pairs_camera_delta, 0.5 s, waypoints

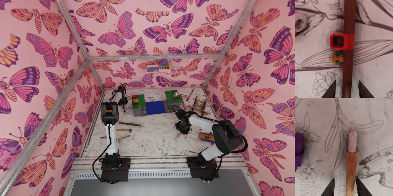R 277 284 891, 0 63 78, 72 54 -44, 33. L -246 66 1080, -7 43 90, 95 -25 19, 33. Camera 886, -1 -64 -77

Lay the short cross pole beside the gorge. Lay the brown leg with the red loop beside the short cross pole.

R: position x=+3 y=+8 z=-1 rotation rx=-0.6 ry=-0.1 rz=-0.6 grip=-1 | L: position x=-2 y=-1 z=+3 rotation rx=+0.0 ry=+0.9 rz=+0.4
